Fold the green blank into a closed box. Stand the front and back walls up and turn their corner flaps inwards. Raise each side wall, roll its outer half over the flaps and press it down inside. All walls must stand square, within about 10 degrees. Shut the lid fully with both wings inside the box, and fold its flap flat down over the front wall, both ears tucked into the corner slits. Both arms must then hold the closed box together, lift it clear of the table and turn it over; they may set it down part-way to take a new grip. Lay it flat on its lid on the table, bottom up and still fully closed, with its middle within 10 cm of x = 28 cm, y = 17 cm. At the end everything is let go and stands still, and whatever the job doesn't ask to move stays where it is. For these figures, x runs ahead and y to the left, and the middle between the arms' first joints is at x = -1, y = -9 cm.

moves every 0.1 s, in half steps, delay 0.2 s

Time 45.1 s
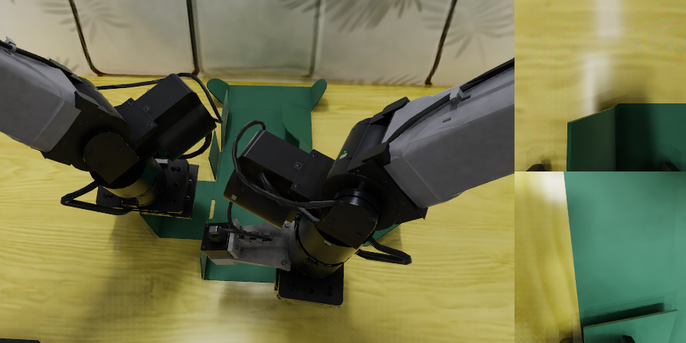C549 R510625322483596524511478597030 L465627352499587550599507489071

R492464516500498514500 L489510491495500504500
R491452518503498518500 L489510491495500504500
R491444525505498522500 L489510491495500504500
R491442530505498525500 L489510491495500504500
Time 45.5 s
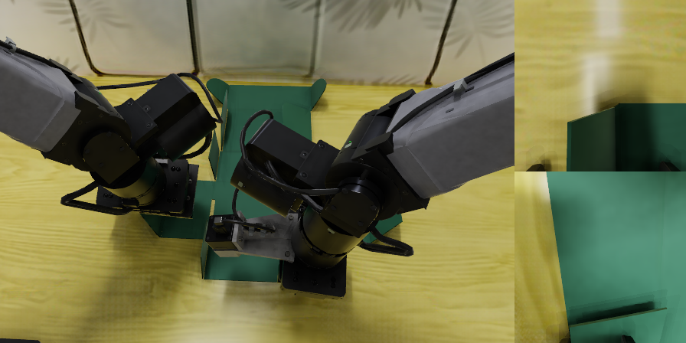C549 R511624325481596522512480597030 L465627352499586550599507490071

R491450532504498524500 L490510489494500506500
R489458531504496524500 L492510490494500506500
R488464530503494525500 L493510493495500504500
R487464532503494525500 L493508493
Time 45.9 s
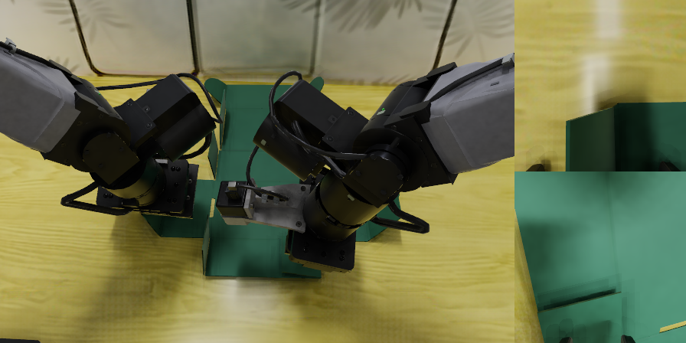C549 R512619331474593525516479596030 L465627352499586550599507490071

R485466531504494527500 L493508493495500504500
R482468529504492527500 L493508493
R479472525505492525500 L494508491
R478472524505492525500 L493508493495502504500
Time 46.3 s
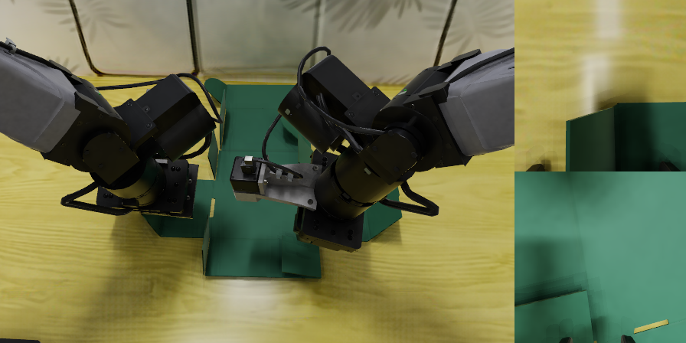C549 R513618336467591524518481596030 L465627352499586550599507490071

R476460501505494515500 L493508493
R476448478504494505500 L494508491495502504500
R480406480505494503500 L494508491
R483366494504498505500 L493508493
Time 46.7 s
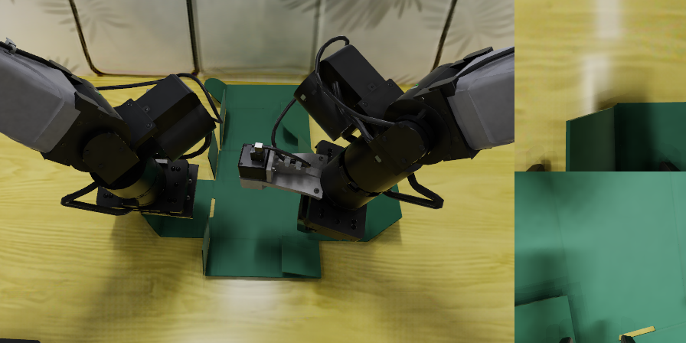C549 R513617337463590524517482597030 L465627352499586550599507490071

R494378513500516507500 L493508493
R510418514493532503500 L494508491
R527466506486542496506 L494508491
R536478511484550495506 L493508493495500504500
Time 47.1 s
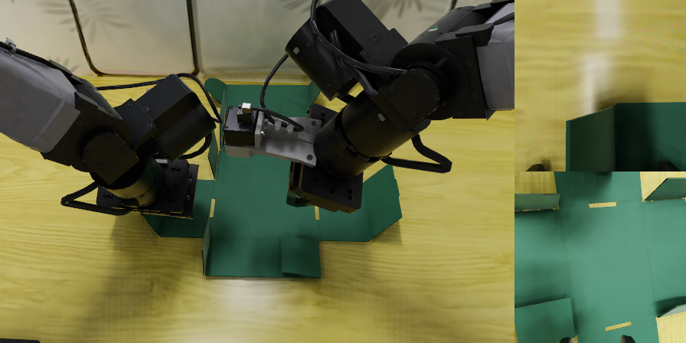C549 R509601338460588525519481596030 L465627352499586550599507490071

R529474521486552496506 L493508493
R526474526488554497500 L493508493
R526476526488554497500 L494508491495502504500
R527476525488556497500 L494508491495502504500
